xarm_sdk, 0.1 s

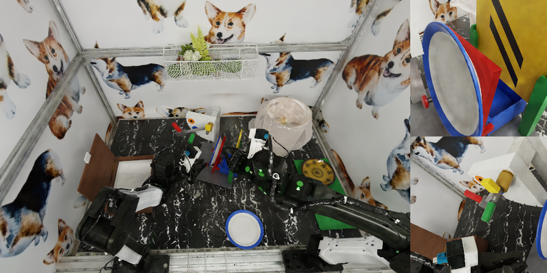R 270 -15 334, 83 50 -26, 23 -72 -65, 35. L 339 75 154, 54 -80 -26, -83 -56 2, 21. Camera -128 69 894, 63 -1 -77, -3 -100 -1
right.set_servo_cartesian([270.3, -15.3, 333.7, -111.8, -45.2, -43.2])
right.set_gripper_position(321)
left.set_servo_cartesian([338.6, 74.6, 153.5, 174.7, -75.0, -50.6])
left.set_gripper_position(190)

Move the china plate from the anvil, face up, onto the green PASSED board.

right.set_servo_cartesian([268.6, -15.6, 335.8, -110.7, -44.7, -43.5])
right.set_gripper_position(326)
left.set_servo_cartesian([339.4, 70.3, 141.0, 181.0, -74.8, -56.3])
left.set_gripper_position(187)
